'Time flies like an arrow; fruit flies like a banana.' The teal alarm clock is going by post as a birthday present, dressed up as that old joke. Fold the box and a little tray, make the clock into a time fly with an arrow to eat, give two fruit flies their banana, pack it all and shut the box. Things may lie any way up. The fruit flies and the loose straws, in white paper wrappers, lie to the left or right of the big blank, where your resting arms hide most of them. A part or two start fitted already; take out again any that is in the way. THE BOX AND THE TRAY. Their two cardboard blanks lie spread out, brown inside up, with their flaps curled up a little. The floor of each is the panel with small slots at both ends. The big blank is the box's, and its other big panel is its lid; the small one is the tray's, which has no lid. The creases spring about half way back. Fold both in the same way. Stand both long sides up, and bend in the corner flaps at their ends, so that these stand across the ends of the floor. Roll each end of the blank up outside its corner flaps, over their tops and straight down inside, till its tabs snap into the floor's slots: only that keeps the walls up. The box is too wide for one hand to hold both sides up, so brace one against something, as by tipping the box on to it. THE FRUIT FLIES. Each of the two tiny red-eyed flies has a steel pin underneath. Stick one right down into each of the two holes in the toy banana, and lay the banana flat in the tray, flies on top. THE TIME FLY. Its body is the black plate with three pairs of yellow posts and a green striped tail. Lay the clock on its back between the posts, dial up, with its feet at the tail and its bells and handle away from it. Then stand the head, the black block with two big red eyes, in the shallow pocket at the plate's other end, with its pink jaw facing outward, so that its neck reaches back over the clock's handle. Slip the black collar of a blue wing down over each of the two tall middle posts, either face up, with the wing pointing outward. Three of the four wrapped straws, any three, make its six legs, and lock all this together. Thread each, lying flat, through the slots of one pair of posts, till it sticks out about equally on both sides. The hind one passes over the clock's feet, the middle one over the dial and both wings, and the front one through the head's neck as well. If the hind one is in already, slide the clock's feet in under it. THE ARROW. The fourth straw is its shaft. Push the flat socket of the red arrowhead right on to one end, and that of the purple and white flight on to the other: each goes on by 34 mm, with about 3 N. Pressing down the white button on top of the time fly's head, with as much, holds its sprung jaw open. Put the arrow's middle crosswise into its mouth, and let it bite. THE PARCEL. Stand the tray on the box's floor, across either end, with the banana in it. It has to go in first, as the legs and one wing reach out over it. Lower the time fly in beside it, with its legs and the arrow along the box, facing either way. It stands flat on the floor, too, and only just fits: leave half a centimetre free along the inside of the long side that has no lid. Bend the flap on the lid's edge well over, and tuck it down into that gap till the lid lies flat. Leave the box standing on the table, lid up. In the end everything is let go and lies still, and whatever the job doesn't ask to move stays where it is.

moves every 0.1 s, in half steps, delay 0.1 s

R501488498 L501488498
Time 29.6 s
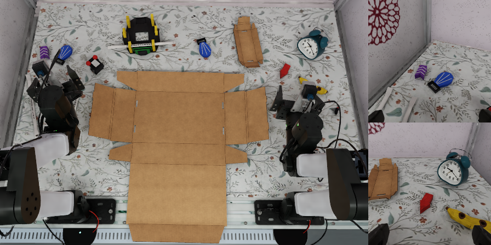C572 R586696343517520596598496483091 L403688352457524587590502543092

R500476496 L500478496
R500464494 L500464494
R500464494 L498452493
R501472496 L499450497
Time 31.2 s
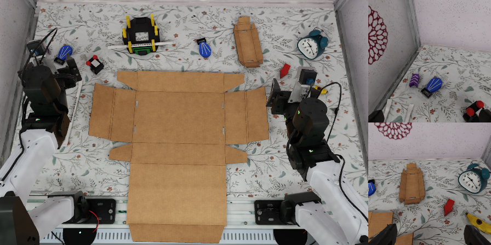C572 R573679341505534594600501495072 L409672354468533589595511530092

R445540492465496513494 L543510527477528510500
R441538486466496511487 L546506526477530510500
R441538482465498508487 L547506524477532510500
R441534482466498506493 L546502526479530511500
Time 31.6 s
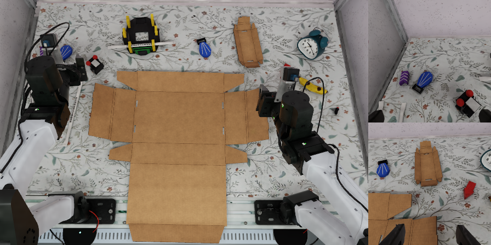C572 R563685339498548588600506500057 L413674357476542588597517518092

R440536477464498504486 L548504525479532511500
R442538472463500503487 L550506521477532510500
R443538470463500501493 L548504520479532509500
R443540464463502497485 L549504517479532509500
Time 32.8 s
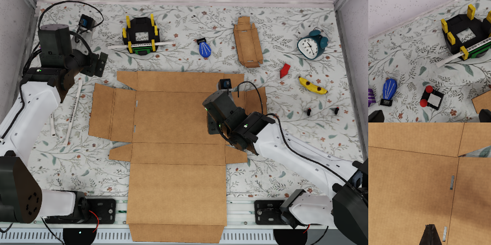C572 R526703323490587549599505511000 L433678366507568573591525467092

R494546481487506489500 L559508503478540502500
R498516493496506494500 L568512500476546502500
R502498501499506497500 L575514499474550501500
R503496503 L579516494473554498500
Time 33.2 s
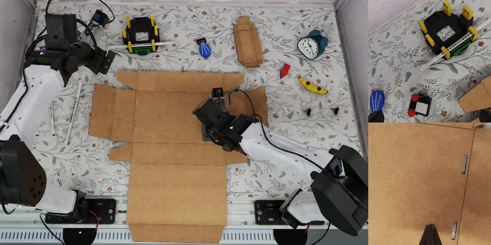C572 R525711319495590542600501509000 L441679368518575564583522449092

R504496501 L580518486472554496500
R506498500 L580518481472554496500
R506500500 L582518475472556494500
R506500500 L583516474471556491500
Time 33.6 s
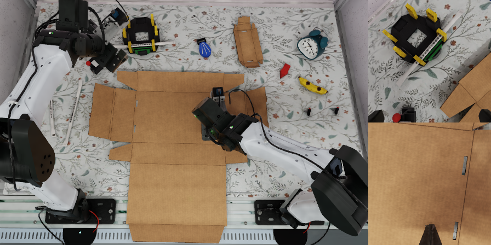C572 R524711319494590543600502509000 L451681370532582548569515429092

R506500500 L580516468473556488495
R506500500 L579516466471554487495
R506500500 L581518460472554483500
R506500500 L584516459473554481500
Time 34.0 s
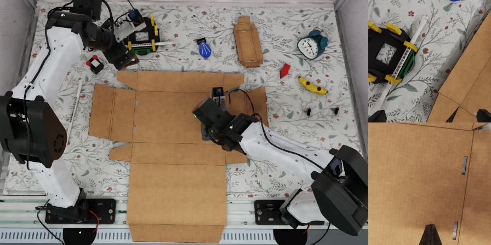C572 R524711319495590542600502508000 L462684369545585529550504413087

R506502500 L584516453472554477500
R506502500 L583512450474554473500
R504502501 L579512449475550471500
R504502501 L573512449475546471500
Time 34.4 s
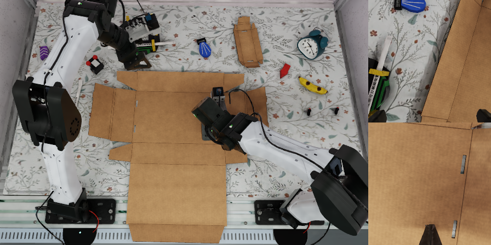C572 R525711319496591542600501508000 L474687367556583508527491404087

L561508452478538474500
L546512458480530480500
R504500501 L536512462480522484500
R504500501 L528514470482516487500
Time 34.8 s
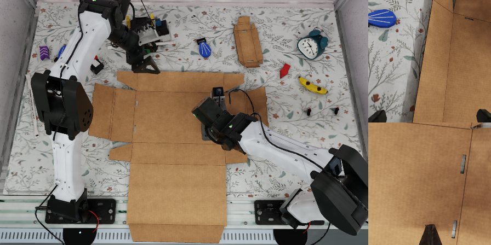C572 R525711319496591542600501508000 L481690364562578494511483402087

L524514475483514489500
L523512474485512490500
L522512476485512490500
L522510476485510490500
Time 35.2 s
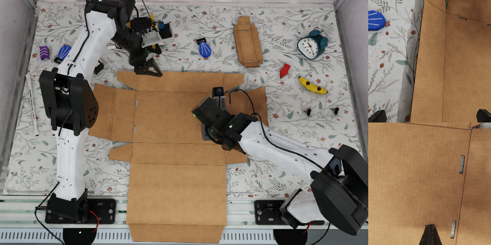C572 R525711319496591542600501508000 L483693362564576486504479402087

L521510478486510491500
L519508477486508492500
L517502479488506491500
L513498482490506492500
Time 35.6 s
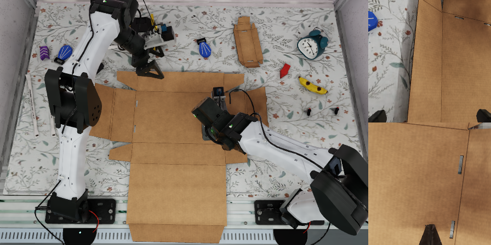C572 R525711319497591542600500507000 L485695362564575482501476403087

L512496481490504492500
L511496483490504492500
L511496483490504492500
L511498483489504494500
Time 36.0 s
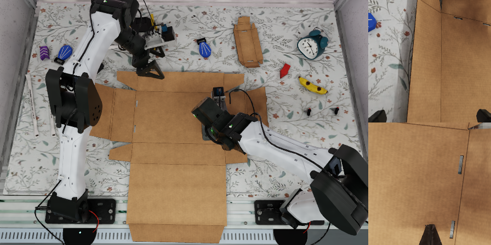C572 R525711319497591542600500507000 L485695361564575482500476403087

L510498485489502494500
L510498485489502494500
L510498485489502494500
L511498483489502494500
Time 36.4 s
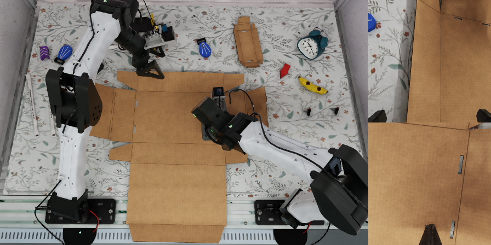C572 R525711319497591542600500507000 L485695361564574482500476403087

L510498485489502494500
L510500485489502494500
L510498485489502494500
R500510500 L510512485490502492500
R499518497503500499500 L512526485492504493500
R500526496 L513540483492504493500
R500532494 L512542485494504493500
R505538491500502500500 L513540488495504492500
R507540492 L514534490497504492500
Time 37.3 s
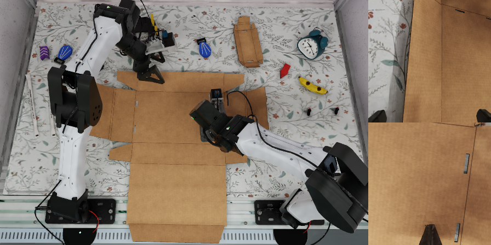C572 R524713319497590543600500508000 L485702360564574479500473404087

R505528493 L514534490498504493500
R504518495 L513540488497504492500
R503510497 L512542485497504492500
R505510498 L513542488497504492500
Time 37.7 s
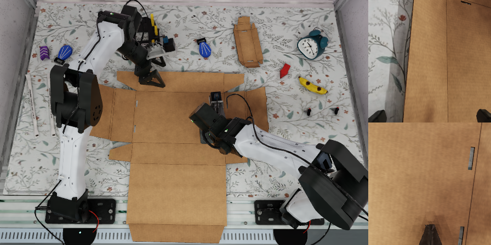C572 R524716318497590542600500507000 L485707360564574480500474404087

R508510495 L511526470497504492500
R508512495 L513510456497502492500
R510512495 L513498456497502492500
R510512495 L513468464500502494486
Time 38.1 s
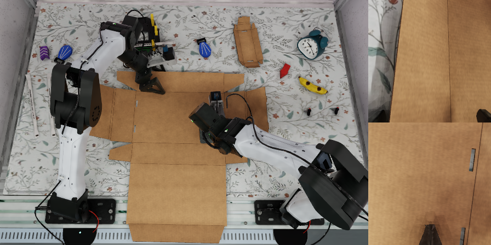C572 R524716319496590543600501507000 L485715356564574478499473404087

R511512493 L514458475500502494486
R511512493 L509452476500500494493
R511512493 L509450478507500494488
R511512493 L509452476511500493488
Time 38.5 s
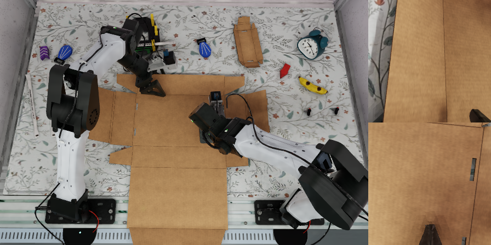C572 R524716319496590543600501507000 L485714353564574479498474404071

R511512493 L510460480510500495494
R508510495 L510466485513500494488
R505504498 L509472486517500496488
R505504498 L508474484519500496482
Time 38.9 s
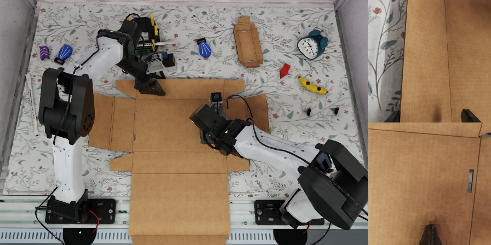C572 R524717318497590543600500507000 L485711351565574484498480402054

R505504498 L510474485519502496488
R505504498 L513476488521502495482
R503504497 L514480490521502495487
R503504497 L513480488519502494481
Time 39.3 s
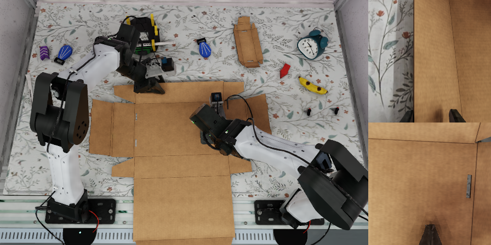C572 R525717318497590543600500507000 L485711350565576492498491400031

R503504497 L514482490517502496488
R503504497 L513484494512502496486
R503504497 L511486498510502495491
R503504497 L511488498508504497486
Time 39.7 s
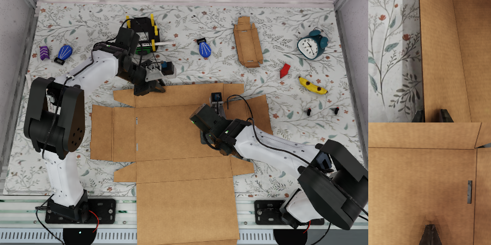C572 R525717318497590544600500507000 L485710350565576497499497400016

R503504497 L511492500508506497487
R502504494 L509494499508506497488
R502504494 L509492499508508497488
R502504494 L509494499508508497490
R503504497 L509494499508508497490
R503504497 L509494499508508497490
R502504494 L509494499508508497490
R502504494 L511494500510508497490
R502502494 L509494499508508497490
R503502497 L509494499508508497490
R502504494 L509494499508508497490
R501504496 L509494499508508497490
R502504494 L509494499508508497490
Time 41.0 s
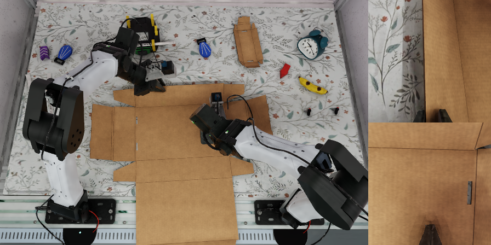C572 R525717318497590544600500507000 L485709349565576498501497400013

R503502497 L509494499507506498490
R502504494 L507496498505504498490
R502504494 L505500498
R502504494
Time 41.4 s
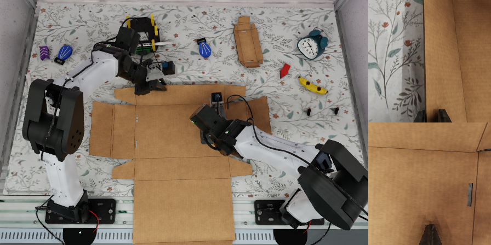C572 R525717318497590544600500507000 L486708350566575499498500400013

R502504494
R502504494
R502502494
R502502494
R502504494
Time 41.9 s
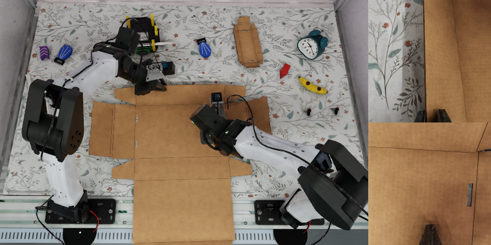C572 R525717318497590544600500507000 L486708350566575499498501400012

R502504494
R502502494
R502504494
R501506496 L501502496500502500514
R503508499498502499500 L505504493497502501514
R501512498 L503502493497502501536
R500516500 L495500496493496502526
R500516500 L482500495478488502525
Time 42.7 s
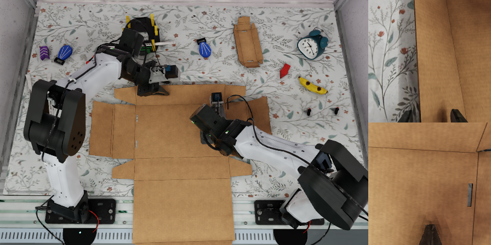C572 R525717319497590544600500507000 L489708349567575499492506400043

R501514498 L480498490463484503512
R501514496 L479496483452482503518
R502514494 L481494482445482503512
R502516494 L478494474441480503518
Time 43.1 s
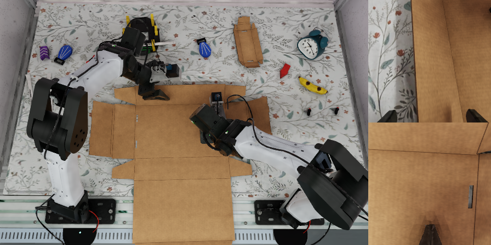C572 R524717319497589545600501506000 L490708348567574494492499400070

R502516494 L475494469437478504512
R502514494 L478496457447480504500
R502516494 L482498452458482503500
R502516494 L484498451468484505500
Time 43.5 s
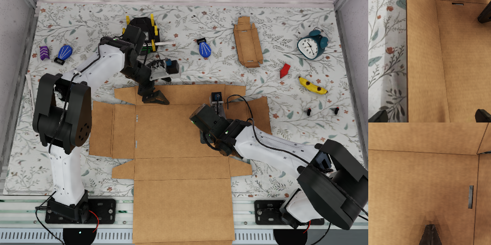C572 R524717319497589545600501506000 L489708346567573485494485401084

R502516494 L484488458477486504487
R502516494 L487468474486486503486
R502514494 L490456486493486502492
R502516494 L492462486497486503488
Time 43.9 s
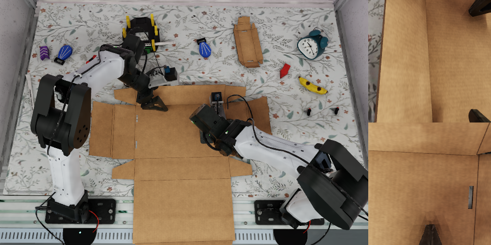C572 R524717319497589545600501506000 L488712340566572480496477403072

R502514494 L491470490501486503489
R502516494 L490478492503488503483
R502516494 L490484492505488504488
R502516494 L489486494507488505482
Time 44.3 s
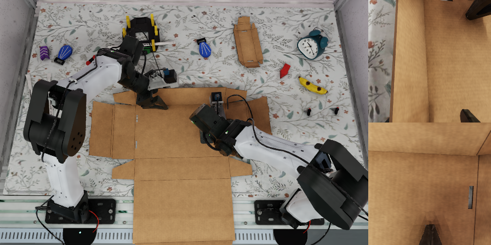C572 R524717319497589545600501506000 L488710339568572485496484401055

R502514494 L488490491508486507488
R502516494 L488492491506486507482
R502516494 L488494493505486508488
R502516494 L487496495503486508482
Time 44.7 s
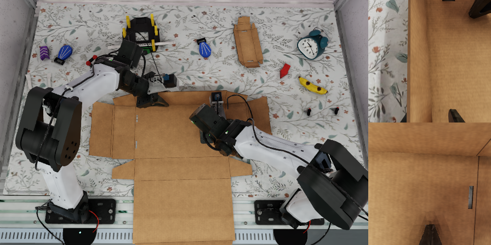C572 R524717319497589545600501506000 L488709339569572494496496400032

R502514494 L487496495502486507488
R502516494 L485498494495488507486
R502516494 L484500496493488508492
R503516493 L483500494489490507489
